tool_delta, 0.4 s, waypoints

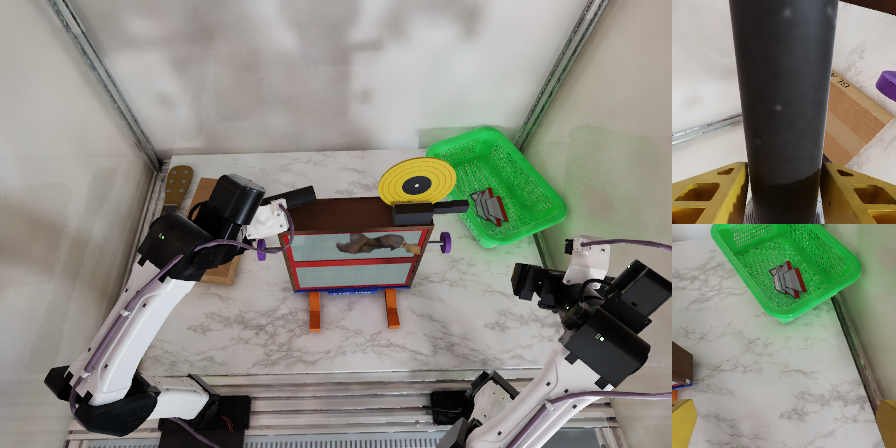R 379 645 287, 13 65 75, 99 1 -17, 92. L -194 619 399, -10 69 71, 21 71 -67, 33. Camera 986, -1 85 52, 100 1 0

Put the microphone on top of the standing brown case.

R501500499500500500501 L572470481523510520486
